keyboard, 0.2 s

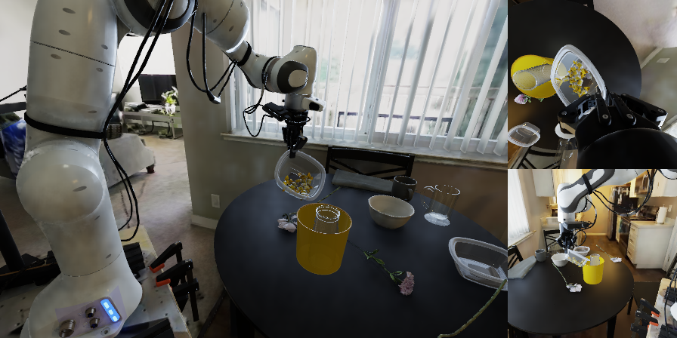R 133 307 828, -6 100 7, -37 -9 92, 14. Camera 608, 0 40 91, 100 0 0

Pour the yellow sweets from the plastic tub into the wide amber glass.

> d2 f5 s4 x14
